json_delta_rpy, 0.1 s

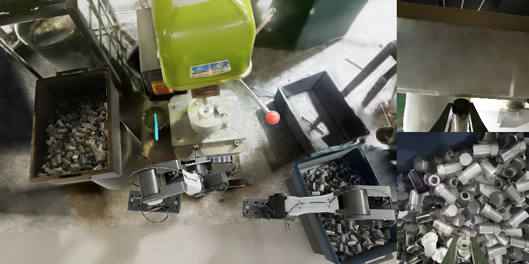R 10 -622 -92, -1 -27 -96, -100 0 1, 16. L 216 72 33, 91 18 -37, -23 97 -8, 20. Camera -93 14 1183, 32 5 -95, 6 -100 -3

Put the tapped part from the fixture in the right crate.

{"right": {"position": {"x": 0.2, "y": 1.5, "z": -0.6}, "rotation": {"roll": 0.2, "pitch": 0.0, "yaw": 0.1}, "grip": 0.11}, "left": {"grip": 0.16}}
